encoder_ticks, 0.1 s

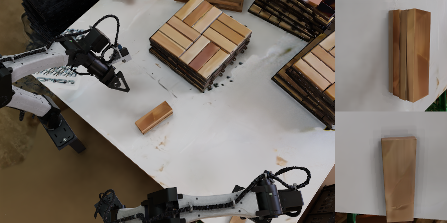R joints -32 120 114 -82 0 -53, 349 -445 138, 3 -2 -100, 36 -93 4, 84. L joints 5 75 47 -40 43 -13, 279 139 130, 34 -66 -67, 1 -71 70, 93. Camera 112 -355 1125, 22 30 -93, 80 -60 0
1687,3408,3340,1118,2051,1449,84,2106,2898,2587,1588,2542,1906,93

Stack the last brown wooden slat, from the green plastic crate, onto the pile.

1668,3448,3385,1082,2045,1411,84,2106,2898,2587,1588,2542,1906,94
